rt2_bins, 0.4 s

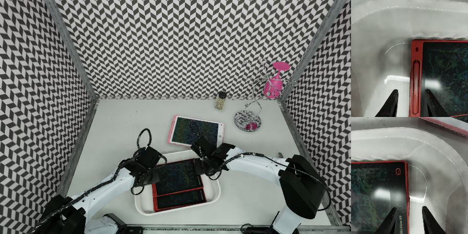R 261 -40 51, 26 16 -95, 19 -98 -11, 34. L 215 190 55, 30 -5 -95, 20 -97 12, 34. Camera -120 75 882, 63 0 -77, 1 -100 0

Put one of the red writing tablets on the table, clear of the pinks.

0 128 129 125 128 128 128 163 128 127 126 128 128 128 163
